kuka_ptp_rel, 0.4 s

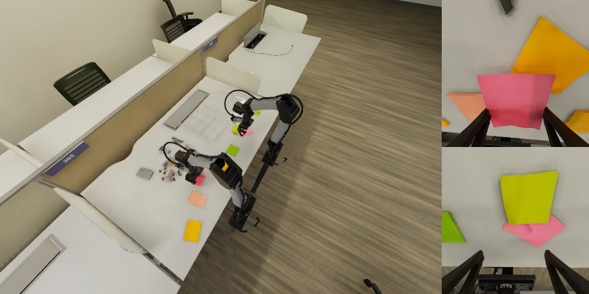R joints -7 87 55 -59 0 -8, 241 -259 63, -2 1 -100, 1 -100 -1, 93. L joints -3 108 76 -60 -2 -10, 330 216 49, -4 3 -100, 11 -99 -4, 74. Camera -5 473 1016, 28 -46 -84, -85 -52 0

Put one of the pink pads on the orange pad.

R: PTP_REL {A1 -12.81, A2 3.73, A3 3.61, A4 0.10, A5 -0.26, A6 -13.17}
L: PTP_REL {A1 -7.11, A2 -3.76, A3 -4.66, A4 1.01, A5 0.33, A6 -5.92}
L: GRIP(61.7)
